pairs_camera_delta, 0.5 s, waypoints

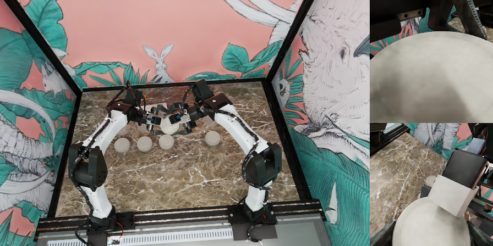R -56 4 827, -83 37 41, -38 -92 6, 83. L -67 0 894, 93 23 28, -24 97 0, 84. Camera 992, -2 -49 -87

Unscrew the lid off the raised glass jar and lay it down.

R: position x=+3 y=+5 z=-1 rotation rx=-1.5 ry=+0.3 rz=-0.7 grip=-17 | L: position x=+0 y=+15 z=+5 rotation rx=-7.7 ry=+1.1 rz=+0.8 grip=-19
